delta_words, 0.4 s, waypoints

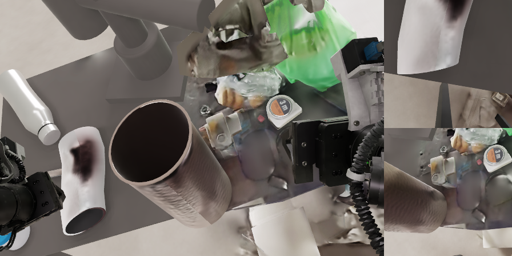R 19 489 234, -45 67 59, 89 41 20, 94. L -461 611 235, -13 93 35, 93 -2 37, 48. Camera 846, -26 84 47, 95 30 0

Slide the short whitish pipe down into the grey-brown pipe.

R left 19 up 47 near 17 tipaway 10 ccw 3 tipleft 3 L left 3 down 49 near 24 tipnear 2 cw 5 tipright 6 close 1
